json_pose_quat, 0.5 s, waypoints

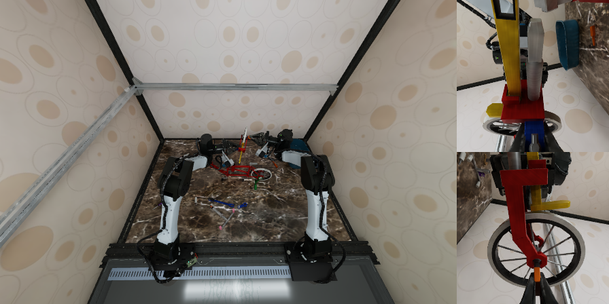R 527 -80 237, 21 97 8, -25 -3 97, 6. L 477 -4 209, 13 -99 1, 26 2 -97, 13. Camera -55 63 793, 65 -1 -76, -1 -100 1
{"right": {"position": [0.527, -0.080, 0.237], "rotation": [0.165, -0.011, 0.677, 0.717], "gripper": 0.006}, "left": {"position": [0.477, -0.004, 0.209], "rotation": [0.138, 0.046, 0.701, -0.698], "gripper": 0.013}}

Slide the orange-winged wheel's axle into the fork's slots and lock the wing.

{"right": {"position": [0.526, -0.079, 0.235], "rotation": [0.165, -0.012, 0.678, 0.716], "gripper": 0.000}, "left": {"position": [0.478, -0.003, 0.210], "rotation": [0.142, 0.042, 0.701, -0.697], "gripper": 0.000}}
